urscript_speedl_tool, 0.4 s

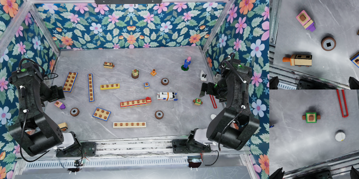R 401 695 368, 2 100 6, 95 0 -31, 96. L -405 695 343, -3 100 7, 93 0 37, 96. Camera 877, 1 86 51, 100 -1 0

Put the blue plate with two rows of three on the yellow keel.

speedl(in_tool([0.000, 0.000, 0.000, 0.00, 0.00, 0.00]), a=5) # right
rq_move(0) # right
speedl(in_tool([0.000, 0.014, -0.001, -0.01, 0.04, -0.04]), a=5) # left
rq_move(77) # left
